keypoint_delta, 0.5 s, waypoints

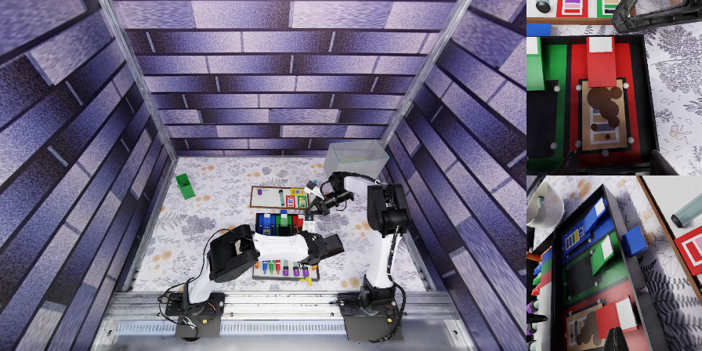R 196 815 479, -81 56 -18, 23 59 77, 0. L 173 818 360, 10 76 64, 99 -5 -9, 56. Camera 886, 0 76 65, 100 0 0

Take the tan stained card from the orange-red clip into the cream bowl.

R500500500499497497501503504 L506507501492503503482495501
